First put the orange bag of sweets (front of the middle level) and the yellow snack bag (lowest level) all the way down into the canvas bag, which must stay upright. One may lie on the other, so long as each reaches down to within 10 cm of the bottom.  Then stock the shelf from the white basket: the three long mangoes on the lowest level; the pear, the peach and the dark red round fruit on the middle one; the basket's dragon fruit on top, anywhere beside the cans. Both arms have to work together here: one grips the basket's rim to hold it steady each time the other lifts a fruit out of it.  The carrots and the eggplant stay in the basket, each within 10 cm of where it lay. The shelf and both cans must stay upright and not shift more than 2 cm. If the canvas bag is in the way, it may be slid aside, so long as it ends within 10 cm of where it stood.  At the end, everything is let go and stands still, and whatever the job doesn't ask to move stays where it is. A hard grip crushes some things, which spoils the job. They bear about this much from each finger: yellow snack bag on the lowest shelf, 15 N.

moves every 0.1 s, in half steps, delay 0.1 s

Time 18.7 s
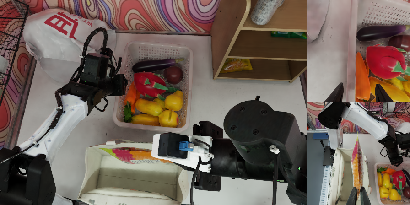C567 R506614276421560516511488599003 L477694353530578555595472488044

R509516478488496493497
R511516477488496493497
R513516479488496493514
R513516479488496493496
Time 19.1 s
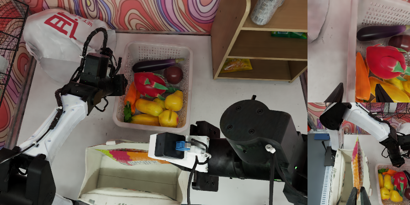C567 R505614275421560515510489599004 L477694353530578555595472488044

R511514481490498493495
R511514487492500492500
R510514491494500492500
R500500500500500500500
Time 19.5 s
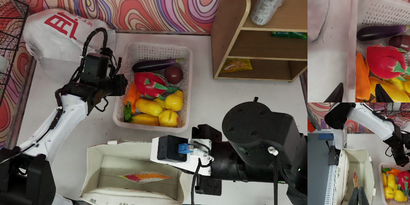C567 R506615273422561512509492599000 L477694353530578555595472488044

R500500500500500500500
hold
hold
hold
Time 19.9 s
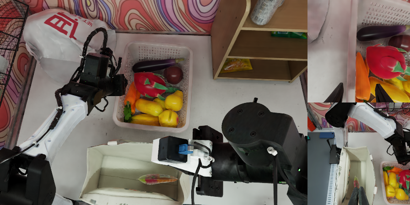C567 R507615272422562511509493599000 L477694353530578555595472488044

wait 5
R498528506501502488512
R498556508503504476512
R496584508500506464522
R495604510500506458514
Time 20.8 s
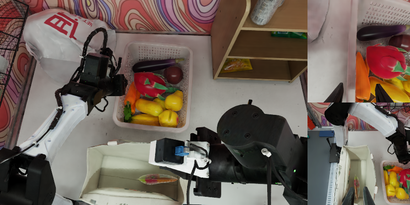C567 R506618272425565511509493599014 L476694353530578554595472488044

R497608510500506456521
R499610510500504454514
R501606510500504456519
R501608510498504454513
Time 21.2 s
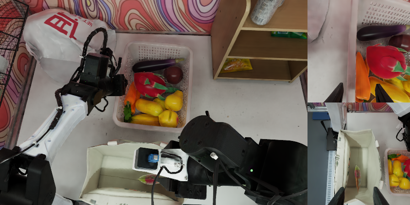C567 R504632272438578510508494599040 L476694353530578554595472488044

R502612508498504454507
R504612506495502452500
R508614504495502452500
R508610506494502454500
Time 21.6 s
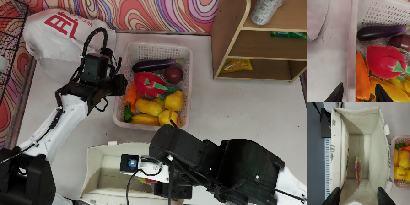C567 R503647272454589508506495600049 L476694353530578554595472488044

R514612503492500454500
R516606503492500456500
R518582501494500464500
R520570501494498468500
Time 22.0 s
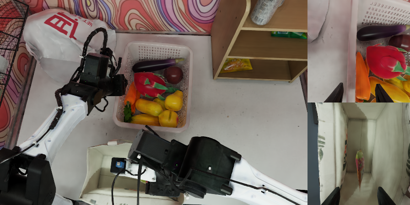C567 R502661272471596503506498600049 L476694353530578554595472488044

R522564501494498470500
R524564503492498470500
R522562503492498470500
R524556503495498472500
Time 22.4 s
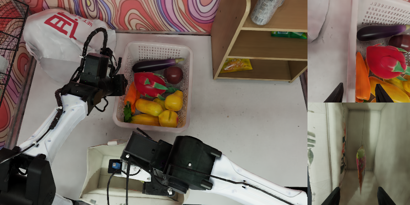C567 R502668272479598501505500600049 L476694353530578554595472488044

R526548503495498474500
R530544502495498476500
R528542503495498476500
R530544502495498476500
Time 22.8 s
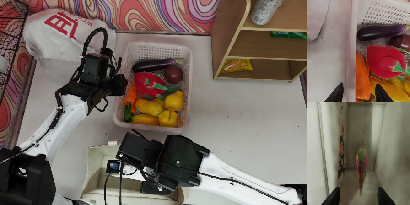C567 R502673272483599499505502600049 L476694353530578554595472488044

R528544503495496476500
R528538501495496478500
R526532503495498480500
R528526503495498482500
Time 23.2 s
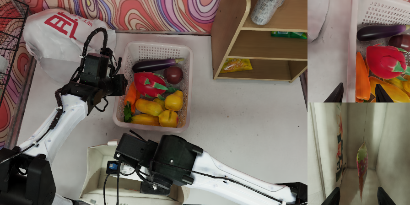C567 R502675272487599498505503600049 L476694353530578554595472488044

R528524503497498482500
R528524501497498482500
R528524503497498482500
R526522503497498484500
R522514503497498488500
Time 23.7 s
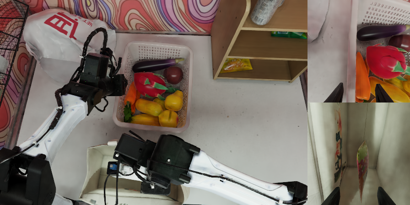C567 R503677272490599496505504600049 L476694353530578554595472488044

R514506501500500494500
R508500500
hold
hold
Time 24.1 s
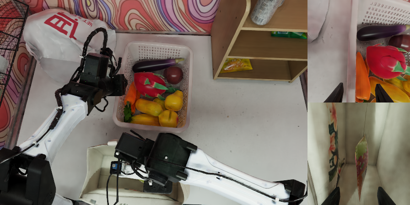C567 R505679273494600496504504600049 L476694353530578554595472488044

R500496498
R498496498
R498496498
R498496498
R498496498
R498496498
R498496498
hold
R504514500496498494495
R508530502491496486495
R502546504489496483492
R498562508487496479495
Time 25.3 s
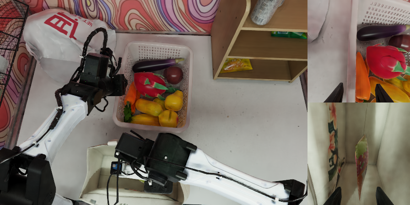C567 R506680273496600495504505600044 L476694353530578554595472488044

R493562510489498485500
R492554508492498492500
R494544502494498498500
R494544502
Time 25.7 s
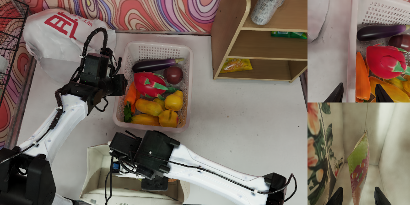C567 R506688274505600492504508600041 L476694353530578554595472488044

R498542500496498500500
R502540496496498498500
R498524498
R496510500
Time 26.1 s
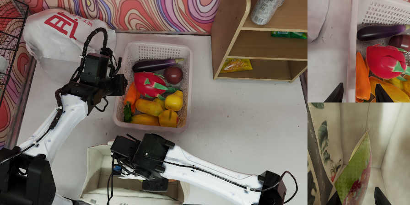C567 R507695273508599490504509599041 L476694353530578554595472488044

R492502500498500504495
R496502500496500504495
R498502498496500502491
R498502498496500502491
